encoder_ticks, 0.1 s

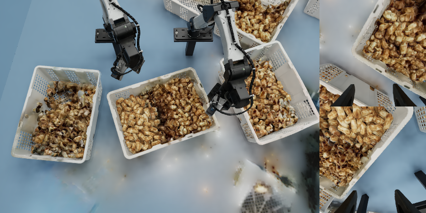R joints 24 85 67 -64 0 58, 261 -98 312, 14 5 -99, -56 -82 -12, 56. L joints 13 118 101 -64 12 51, 433 271 292, 20 -17 -96, -63 -77 0, 57. Camera 760 9 1292, -31 1 -95, 2 100 1
2318,3015,2810,1325,2052,2709,56,2195,3390,3201,1323,2185,2628,57

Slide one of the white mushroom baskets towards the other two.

2397,3145,2777,1441,2013,3062,56,2181,3596,3395,1299,2260,2834,56
